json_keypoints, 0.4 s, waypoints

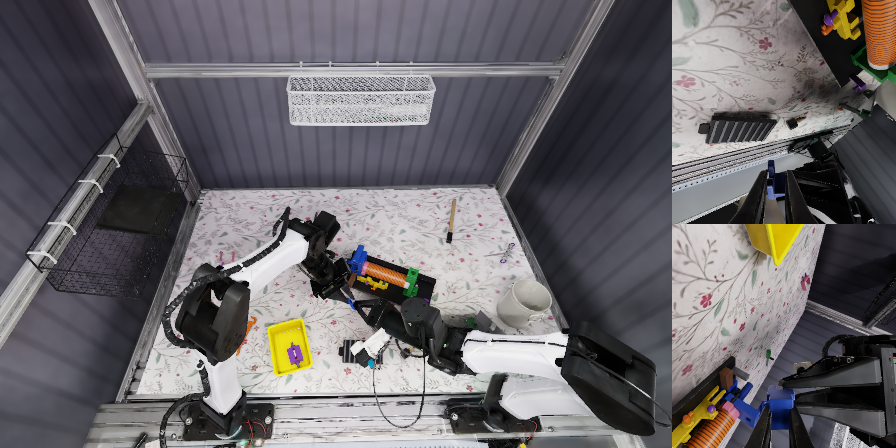R 222 -4 126, 59 72 -36, -2 46 89, 15. L 247 24 126, -27 -55 -79, 38 -81 44, 15. Camera -123 62 872, 63 -1 -78, -2 -100 0
{"right": {"points": [151.1, -90.8, 169.5, 222.2, -12.2, 110.5, 221.3, 4.1, 141.7]}, "left": {"points": [279.4, 90.3, 220.6, 253.7, 9.8, 133.7, 240.5, 37.8, 118.5]}}

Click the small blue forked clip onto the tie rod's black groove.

{"right": {"points": [152.3, -90.4, 170.5, 224.1, -9.1, 118.3, 223.6, 0.3, 136.0]}, "left": {"points": [282.1, 102.9, 235.5, 254.0, 24.2, 147.7, 241.2, 52.3, 133.3]}}
